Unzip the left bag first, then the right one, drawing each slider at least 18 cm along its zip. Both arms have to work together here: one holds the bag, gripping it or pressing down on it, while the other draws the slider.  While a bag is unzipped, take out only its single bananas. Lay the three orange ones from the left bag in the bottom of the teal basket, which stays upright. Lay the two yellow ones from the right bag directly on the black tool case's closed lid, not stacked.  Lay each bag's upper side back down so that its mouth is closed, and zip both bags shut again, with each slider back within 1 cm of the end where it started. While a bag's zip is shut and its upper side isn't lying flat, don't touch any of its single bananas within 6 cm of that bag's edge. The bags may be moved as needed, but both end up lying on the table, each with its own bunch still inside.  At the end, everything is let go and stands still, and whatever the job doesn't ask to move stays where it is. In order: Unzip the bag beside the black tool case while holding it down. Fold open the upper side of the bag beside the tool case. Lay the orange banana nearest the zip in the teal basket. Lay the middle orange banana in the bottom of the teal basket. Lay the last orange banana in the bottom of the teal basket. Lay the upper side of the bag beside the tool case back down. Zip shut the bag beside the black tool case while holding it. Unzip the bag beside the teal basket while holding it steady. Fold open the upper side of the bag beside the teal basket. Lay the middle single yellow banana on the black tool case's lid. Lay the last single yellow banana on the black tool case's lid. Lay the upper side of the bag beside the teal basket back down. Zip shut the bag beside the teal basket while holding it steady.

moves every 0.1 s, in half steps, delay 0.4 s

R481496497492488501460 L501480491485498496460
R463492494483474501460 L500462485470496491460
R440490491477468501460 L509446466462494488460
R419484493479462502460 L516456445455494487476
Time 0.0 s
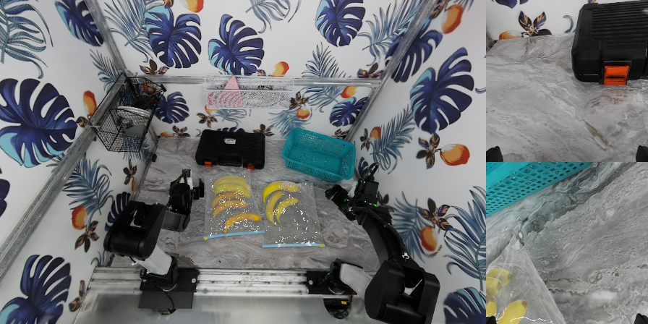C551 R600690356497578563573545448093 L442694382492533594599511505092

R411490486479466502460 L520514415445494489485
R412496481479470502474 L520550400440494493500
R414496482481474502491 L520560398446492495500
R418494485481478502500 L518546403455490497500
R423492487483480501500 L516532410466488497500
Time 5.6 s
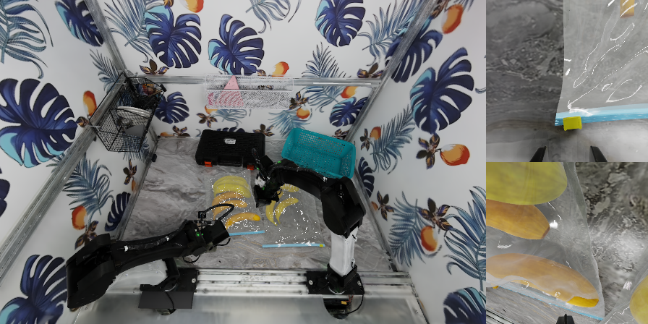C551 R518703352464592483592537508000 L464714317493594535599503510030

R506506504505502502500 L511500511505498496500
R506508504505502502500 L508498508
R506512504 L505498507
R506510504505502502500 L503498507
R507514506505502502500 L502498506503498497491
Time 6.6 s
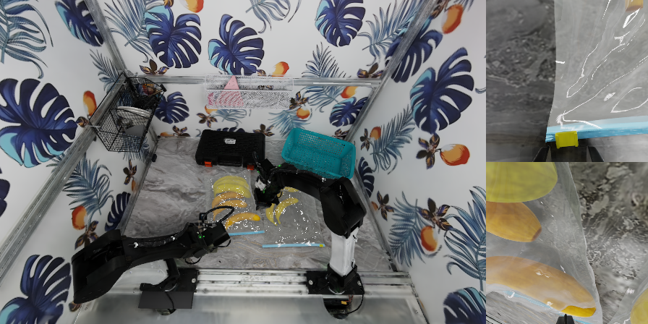C551 R518706350463591483592539509000 L465718318495593536599501511024

R510518509506502498500 L499500498500500500489
R509518507506502498500 L499500498500500500489
R510518509505502496500
R509516507
R509516505
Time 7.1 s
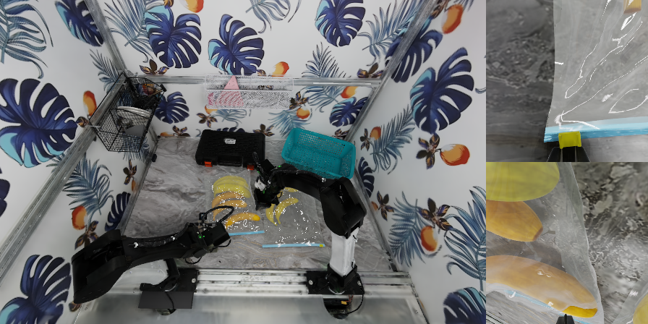C551 R517706350462591483591540509000 L465718319495593537599501511011

R509516505
R509516505
R509516507
R509516507
R509516505
R509516505
R509516505
R509516507
R509516507
R509516507
R509516505 L517496504
R509516505 L532494504
R509516505 L553494508
R509516507 L567494510
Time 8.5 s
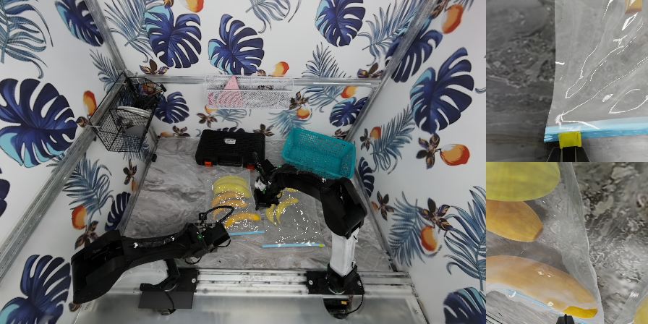C551 R517706350461591483591540509000 L465718319495593537599500512011

R509516505 L575496512
R509516505 L576496511
R509514505 L576496511
R509514505 L576496511
R509516505 L576496511
R509516505 L576496511
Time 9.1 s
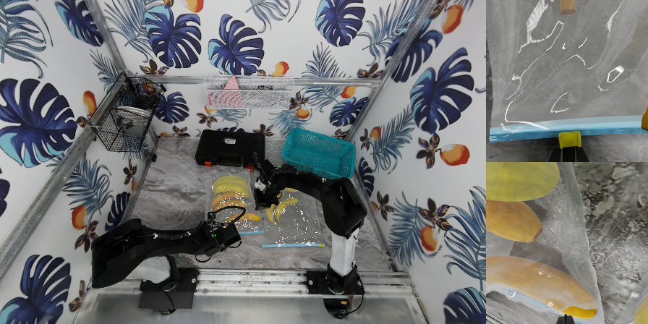C551 R517706350461591483591541509000 L475718320495593537599501513011

R509514505 L576496511
R509514505 L576496511
R509516505 L578496510
R509516505 L576496509
R509514505 L553496506
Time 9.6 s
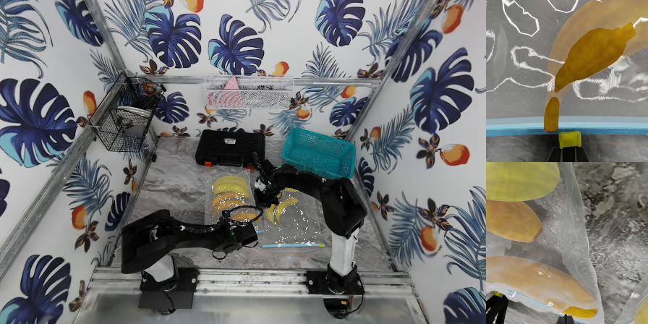C551 R517706350461591483591541509000 L489718322495593536599501513011

R509516505 L548496506
R509516505 L546496506
R509516505 L553496506
R509516505 L538498503
R509516505 L532498504
